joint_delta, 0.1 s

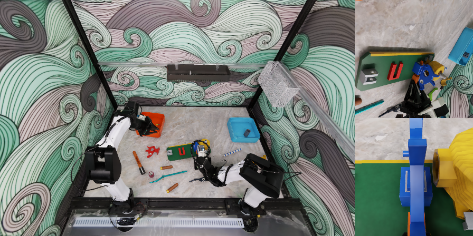R joints 55 97 24 31 36 27, 278 -82 35, 84 16 -52, 19 -98 0, 14. L joints -2 97 83 -59 42 -41, 357 178 195, 20 -67 -71, 45 -58 68, 20. Camera -135 54 887, 65 0 -76, 1 -100 1

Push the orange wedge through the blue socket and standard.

R500500500501500500514 L500500500500500500501
